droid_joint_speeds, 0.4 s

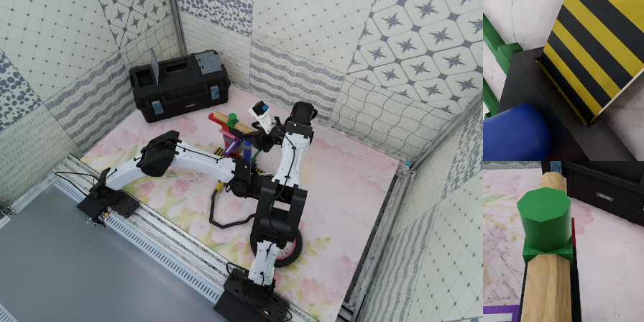R joints 16 106 94 -45 -60 -54, 376 -47 243, 1 91 -42, 100 -2 -3, 49. L joints -61 142 112 -62 -47 -2, 335 -42 31, 62 36 -70, -60 -36 -72, 0. Camera -131 -339 964, 46 30 -84, 54 -84 0

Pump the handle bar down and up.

[0.00, 0.00, 0.00, -0.01, 0.00, -0.01, 0.45, 0.00, 0.02, -0.01, 0.00, 0.04, 0.00, 1.00]
